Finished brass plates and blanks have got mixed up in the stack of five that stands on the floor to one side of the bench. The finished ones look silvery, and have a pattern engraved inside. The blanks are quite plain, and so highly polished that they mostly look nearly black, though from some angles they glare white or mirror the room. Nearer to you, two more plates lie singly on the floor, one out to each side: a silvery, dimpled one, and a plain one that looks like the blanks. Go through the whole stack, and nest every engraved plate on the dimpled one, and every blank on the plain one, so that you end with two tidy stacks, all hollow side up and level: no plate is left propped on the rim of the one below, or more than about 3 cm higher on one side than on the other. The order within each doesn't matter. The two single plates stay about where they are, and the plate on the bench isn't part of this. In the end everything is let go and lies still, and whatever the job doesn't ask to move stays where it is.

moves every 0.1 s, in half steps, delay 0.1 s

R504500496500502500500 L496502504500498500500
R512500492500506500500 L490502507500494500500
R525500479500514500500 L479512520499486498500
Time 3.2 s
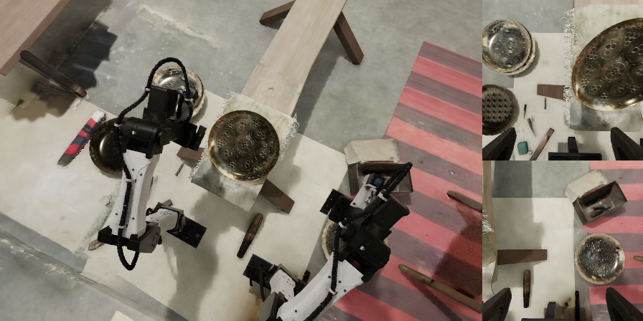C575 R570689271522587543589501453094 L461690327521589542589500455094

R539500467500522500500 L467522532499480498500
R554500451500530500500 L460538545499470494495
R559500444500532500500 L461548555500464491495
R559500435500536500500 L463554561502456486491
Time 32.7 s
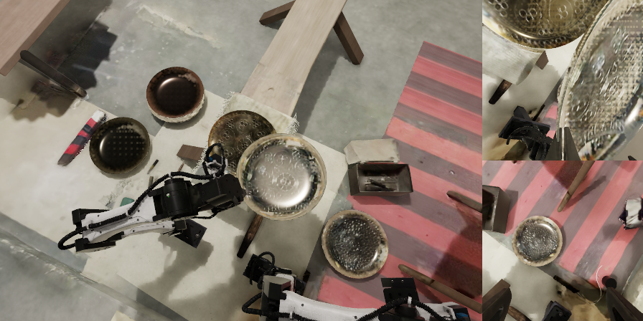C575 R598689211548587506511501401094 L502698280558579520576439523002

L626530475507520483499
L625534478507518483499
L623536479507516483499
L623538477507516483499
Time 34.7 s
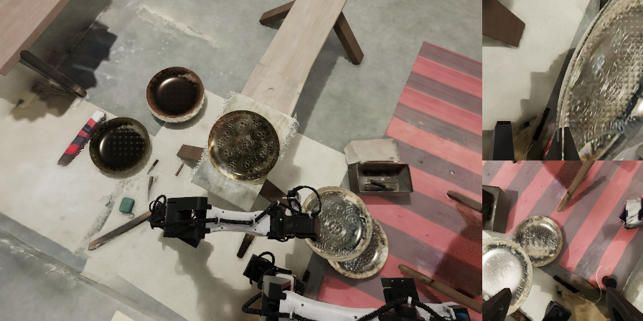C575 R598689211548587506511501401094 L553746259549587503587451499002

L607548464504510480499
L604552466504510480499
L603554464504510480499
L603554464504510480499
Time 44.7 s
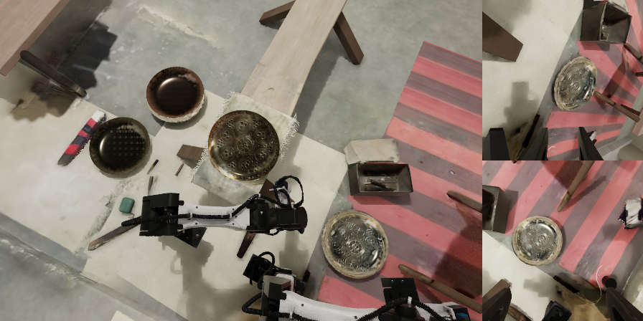C575 R598689211548587506511501401094 L545733268559580513580440506030

L403446538494486505500
L403450538494486505500
L403454539494484505500
L403456538491484504500
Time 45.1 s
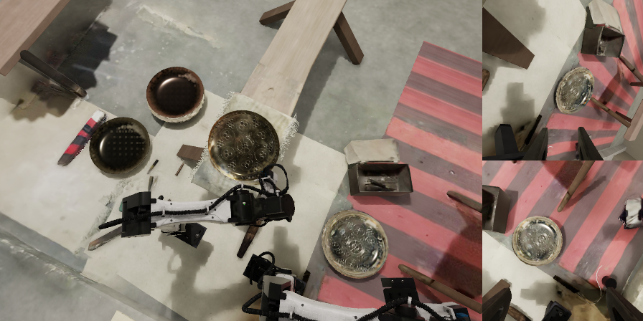C575 R598689211548587506511501401094 L534724276557580517579441512030

L403462538491482504500
L402464536493482504500
L401470534492480502500
L400476532492478502500
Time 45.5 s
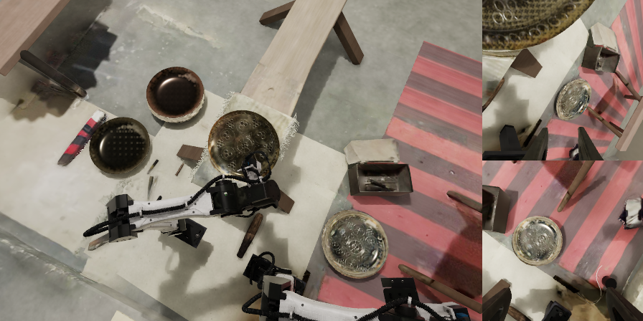C575 R598689211548587506511501401094 L523718284555580523578441521030

L399484535490476503500
L401490534490476503500
L403496533489474501500
L403500529491474500500
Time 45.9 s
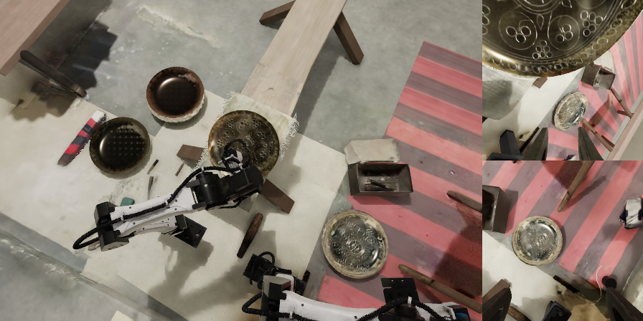C575 R598689211548587506511501401094 L512715292551581530575441531030

L404504528491472500500
L407506529492470497500
L409510528492468497500
L412512526492468497500
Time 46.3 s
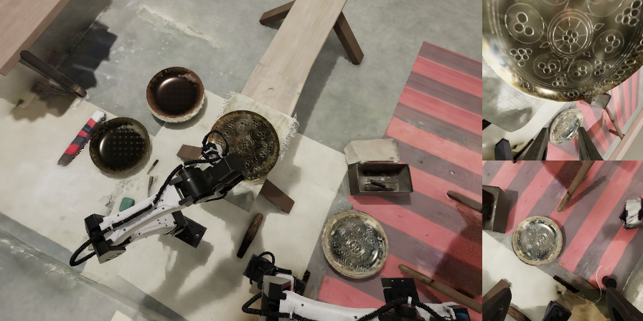C575 R598689211548587506511501401094 L499715301545581538568442544030

L413510523494468496500
L416510524493466495500
L415508522493466495500
L417506521493466495500
